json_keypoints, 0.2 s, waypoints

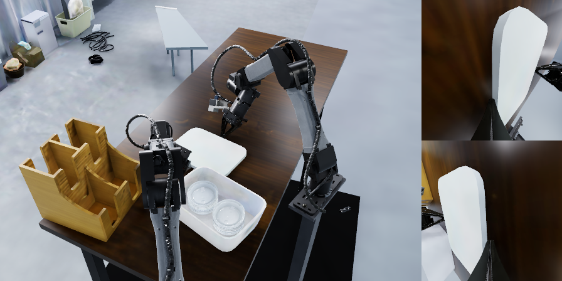R 397 -341 14, 16 59 -79, 5 -80 -59, 3. L 388 -141 12, 4 -66 -75, 4 -75 66, 0. Camera -280 537 939, 49 -58 -65, -77 -64 0
{"right": {"points": [377.5, -411.9, 108.6, 396.5, -331.9, 20.5, 397.6, -350.0, 7.2]}, "left": {"points": [382.8, -61.7, 102.4, 388.0, -148.0, 18.6, 387.3, -133.0, 5.5]}}

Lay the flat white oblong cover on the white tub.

{"right": {"points": [374.2, -396.6, 98.8, 389.5, -316.3, 10.2, 390.6, -334.6, -3.3]}, "left": {"points": [379.2, -67.8, 96.7, 382.9, -153.0, 11.6, 382.1, -137.7, -1.3]}}
